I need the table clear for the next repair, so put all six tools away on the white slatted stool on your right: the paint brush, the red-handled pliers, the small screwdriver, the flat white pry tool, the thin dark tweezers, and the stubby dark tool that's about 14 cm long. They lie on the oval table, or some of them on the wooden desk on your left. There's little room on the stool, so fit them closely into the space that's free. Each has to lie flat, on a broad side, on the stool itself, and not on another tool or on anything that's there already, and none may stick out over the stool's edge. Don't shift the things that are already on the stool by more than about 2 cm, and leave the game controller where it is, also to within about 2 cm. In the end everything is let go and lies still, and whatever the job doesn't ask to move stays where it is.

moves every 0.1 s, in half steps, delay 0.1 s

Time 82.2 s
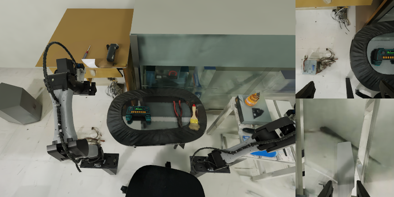C557 R675709324499598522600500501034 L419668371502588547600499497093

R499448506
R495446505
R451458503502500508500
R415458503502500508500
R368466505506498507540
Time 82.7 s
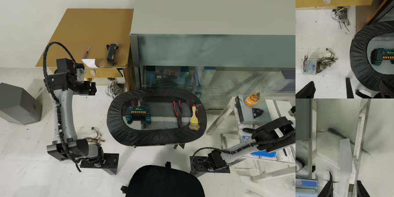C557 R673699324501597522600499501034 L419668371502588547600499497093

R342468510509498504540
R334476527511498502522
R344484543515500501500
R351490558515500503500
R355494565515502505500
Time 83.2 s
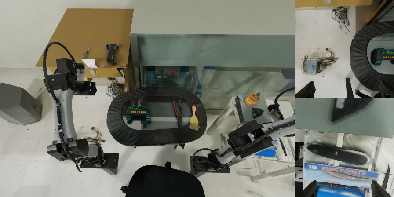C557 R639693324500597524600499504074 L419668371502588547600499497093

R359494574515504505500
R360494578516508507500
R365510585514512507500
R372526590512516508500
R385552591510522506500
